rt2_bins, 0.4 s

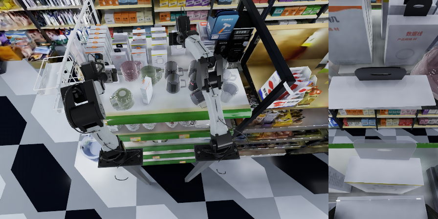R 661 -109 117, 76 1 -65, 1 -100 -1, 92. L 447 306 105, 85 -8 -52, -7 -100 4, 90. Camera -188 23 827, 47 -2 -88, -6 -100 -1

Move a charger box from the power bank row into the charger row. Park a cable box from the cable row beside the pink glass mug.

0 126 131 170 128 109 128 0 134 125 179 129 126 128 1
